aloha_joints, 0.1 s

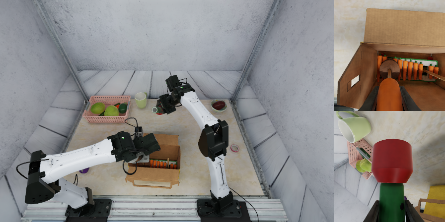R joints 25 123 125 -61 -25 84, 446 -15 224, 24 58 -78, -71 -44 -55, 35. L joints -66 85 78 -71 -24 -63, 184 63 203, 44 0 -90, 0 -100 1, 29. Camera -145 -56 875, 66 0 -75, 0 -100 1
[-1.144, 1.489, 1.367, -1.244, -0.414, -1.106, 0.32, 0.441, 2.154, 2.181, -1.058, -0.439, 1.464, 0.37]

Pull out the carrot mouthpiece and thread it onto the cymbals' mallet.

[-1.145, 1.489, 1.344, -1.223, -0.415, -1.110, 0.26, 0.441, 2.154, 2.181, -1.058, -0.439, 1.464, 0.32]
